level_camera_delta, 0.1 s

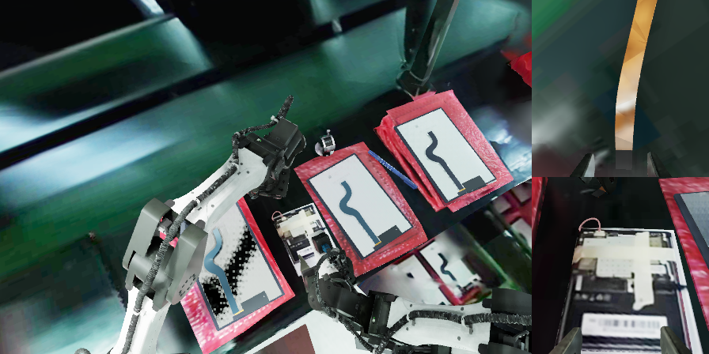R 99 798 166, -33 58 75, 91 0 40, 56. L -7 798 329, 2 99 16, 98 1 -18, 37. Camera 818, -1 91 41, 100 1 0

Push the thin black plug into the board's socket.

R500500500500500500499 L500520498497500503501
